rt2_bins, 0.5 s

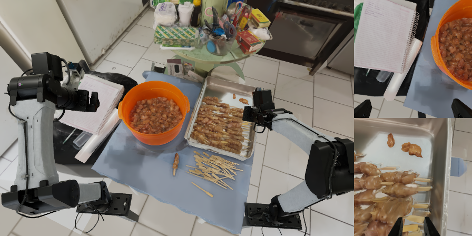R 417 -276 101, 60 -7 -79, -11 -99 1, 27. L 276 390 307, 48 3 -88, 1 -100 -3, 95. Camera -105 41 853, 53 3 -85, 7 -100 1

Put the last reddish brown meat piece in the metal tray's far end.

0 73 137 136 128 142 142 184 128 128 128 128 128 128 0
